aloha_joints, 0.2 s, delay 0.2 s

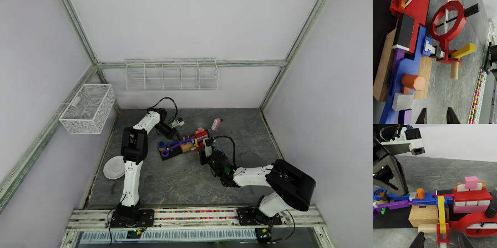R joints 49 90 29 43 22 13, 320 -43 132, 86 41 -30, 40 -91 -9, 36. L joints -13 134 113 -76 50 35, 389 83 105, -25 -73 -64, -58 -41 70, 22. Camera -114 58 871, 64 -2 -77, -2 -100 1
[-0.230, 2.335, 1.972, -1.327, 0.867, 0.606, 0.24, 0.853, 1.564, 0.500, 0.748, 0.381, 0.221, 0.39]

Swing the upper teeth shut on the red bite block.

[-0.162, 2.324, 2.010, -1.363, 0.868, 0.606, 0.22, 0.736, 1.458, 0.519, 0.568, 0.147, 0.348, 0.40]
